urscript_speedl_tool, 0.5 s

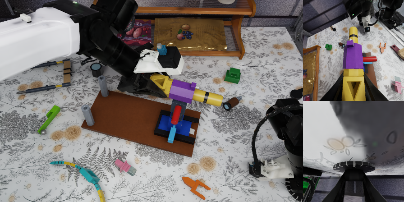R 374 567 180, 49 86 -12, 23 0 97, 36. L 30 418 347, 74 67 -7, -30 23 -93, 38. Camera 590, 1 81 59, 100 -1 0

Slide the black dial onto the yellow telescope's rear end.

speedl(in_tool([-0.024, -0.001, -0.106, 0.07, 0.33, 0.02]), a=5) # right
rq_move(255) # right
speedl(in_tool([0.000, 0.000, 0.000, 0.00, 0.00, 0.00]), a=5) # left
rq_move(181) # left
